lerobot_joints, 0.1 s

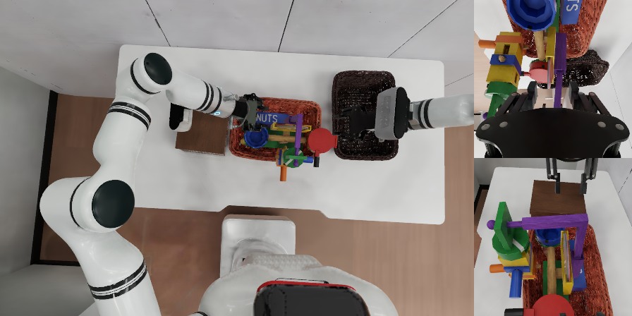R joints 68 65 39 51 128 -74 103, 430 -145 260, 5 51 -86, 100 -2 4, 38. L joints -92 -68 18 -44 -12 -68 -81, 435 64 290, 1 -64 -77, 100 -3 4, 38. Camera 275 115 955, 8 1 -100, 5 -100 -1
{"right_j1.pos": 67.5, "right_j2.pos": 64.5, "right_j3.pos": 38.8, "right_j4.pos": 51.2, "right_j5.pos": 128.2, "right_j6.pos": -74.1, "right_j7.pos": 103.3, "right_grip.pos": 64, "left_j1.pos": -92.1, "left_j2.pos": -68.0, "left_j3.pos": 17.7, "left_j4.pos": -44.1, "left_j5.pos": -11.5, "left_j6.pos": -68.4, "left_j7.pos": -80.6, "left_grip.pos": 64}

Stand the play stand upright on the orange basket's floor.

{"right_j1.pos": 67.1, "right_j2.pos": 63.3, "right_j3.pos": 39.0, "right_j4.pos": 50.6, "right_j5.pos": 128.5, "right_j6.pos": -75.3, "right_j7.pos": 102.6, "right_grip.pos": 64, "left_j1.pos": -91.7, "left_j2.pos": -67.1, "left_j3.pos": 17.8, "left_j4.pos": -43.4, "left_j5.pos": -11.3, "left_j6.pos": -70.0, "left_j7.pos": -80.4, "left_grip.pos": 64}
